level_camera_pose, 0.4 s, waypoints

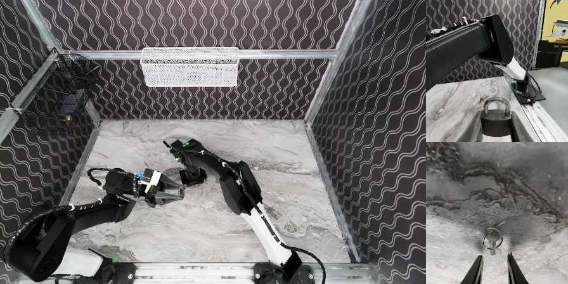R -82 871 463, 2 100 -2, 95 -1 30, 28. L -109 646 317, 98 -6 -18, -17 6 -98, 32. Camera 892, 0 78 63, 100 0 0
R480718366502600498595499530028 L473661329598494482483506402032

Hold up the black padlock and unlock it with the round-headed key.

R479718367501600499595500530028 L473661329598494482482507402000
